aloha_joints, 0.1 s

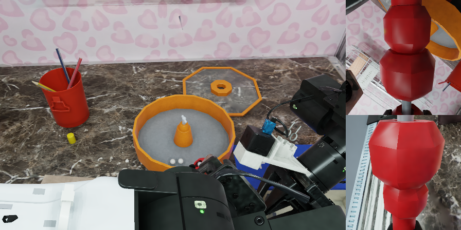R joints 19 77 51 -68 -53 -65, 139 -116 146, -31 74 -59, 91 5 -41, 15. L joints -88 96 80 -56 -63 68, 163 -34 226, 90 -10 -43, -20 77 -60, 26. Camera -56 19 543, 71 -4 -70, -6 -100 0
[-1.529, 1.678, 1.392, -0.973, -1.104, 1.189, 0.27, 0.340, 1.346, 0.883, -1.187, -0.925, -1.135, 0.16]

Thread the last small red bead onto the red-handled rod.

[-1.531, 1.683, 1.398, -0.969, -1.089, 1.191, 0.15, 0.340, 1.346, 0.883, -1.187, -0.925, -1.137, 0.00]
